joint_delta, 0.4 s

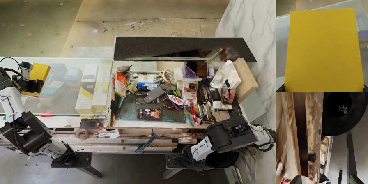R joints -79 93 55 -50 -18 6, 100 -570 62, 30 2 -95, -95 -9 -30, 64. L joints 42 85 78 -40 30 42, 350 517 265, 77 2 -63, -11 -98 -17, 86. Camera -173 -45 938, 56 0 -83, 1 -100 1

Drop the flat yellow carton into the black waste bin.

R557389526412454521501 L444485488501521518484
